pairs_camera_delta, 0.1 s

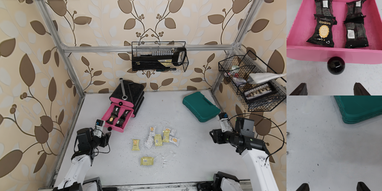R 403 205 758, -8 7 99, 99 -9 8, 55. L -231 224 832, 25 -20 95, 95 22 -21, 56. Camera 870, 0 -69 -72

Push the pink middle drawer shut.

R: position x=+0 y=+0 z=+0 rotation rx=+0.0 ry=-0.1 rz=+0.0 grip=+1 | L: position x=+5 y=+8 z=+4 rotation rx=-0.2 ry=+1.4 rz=+0.7 grip=+1
